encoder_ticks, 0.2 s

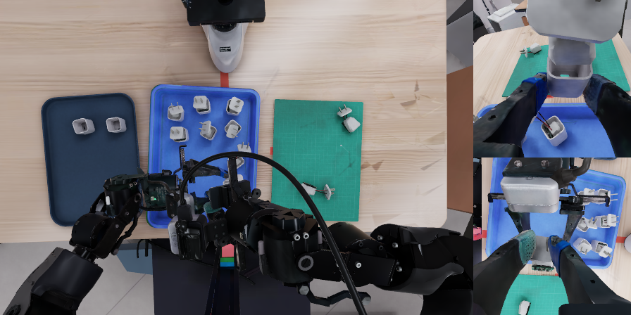R joints 53 36 -68 119 54 19 -70, 216 24 239, 11 49 -86, 99 5 16, 15. L joints -21 -33 56 64 14 -35 -53, 233 -8 153, 5 -99 -14, -97 -1 -25, 31. Camera 298 -14 724, -3 -2 -100, -4 -100 2
2649,2461,1271,3405,2666,2268,1251,15,1807,1668,2682,2771,2203,1653,1443,31

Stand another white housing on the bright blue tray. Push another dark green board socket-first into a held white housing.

2644,2465,1266,3398,2660,2273,1261,0,1807,1668,2682,2771,2203,1653,1443,0
